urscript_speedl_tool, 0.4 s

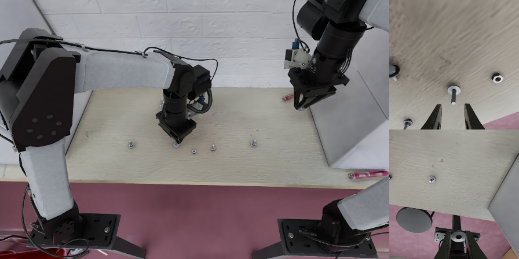R 255 363 337, 1 100 -2, 98 0 20, 19. L -65 511 341, -8 100 -3, 70 4 -71, 29. Camera 556, -1 81 59, 100 2 0

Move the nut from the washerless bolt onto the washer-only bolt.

speedl(in_tool([0.000, 0.000, 0.000, 0.00, 0.00, 0.00]), a=5) # right
rq_move(216) # right
speedl(in_tool([0.055, 0.081, -0.079, -0.04, 0.01, 0.22]), a=5) # left
rq_move(184) # left
